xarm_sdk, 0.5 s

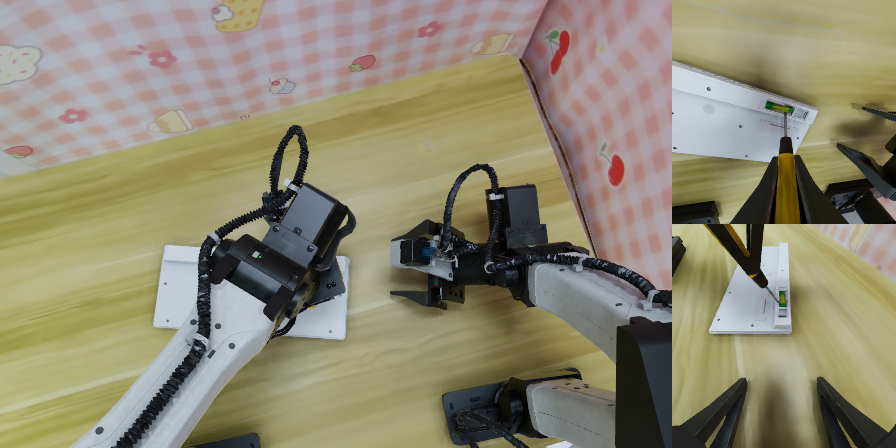R 222 -112 28, 20 79 -58, 97 -25 0, 73. L 218 18 80, 5 -17 -98, 12 -98 18, 17. Camera 141 0 758, 22 -4 -98, -19 -98 0
right.set_servo_cartesian([221.5, -111.6, 27.7, -179.9, -54.6, 75.4])
right.set_gripper_position(659)
left.set_servo_cartesian([218.4, 18.3, 79.7, 169.9, -1.7, 7.4])
left.set_gripper_position(155)

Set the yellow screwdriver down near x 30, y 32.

right.set_servo_cartesian([221.4, -111.6, 27.7, -179.7, -54.5, 75.3])
right.set_gripper_position(661)
left.set_servo_cartesian([202.0, 21.7, 57.0, 171.3, -15.3, -0.5])
left.set_gripper_position(0)
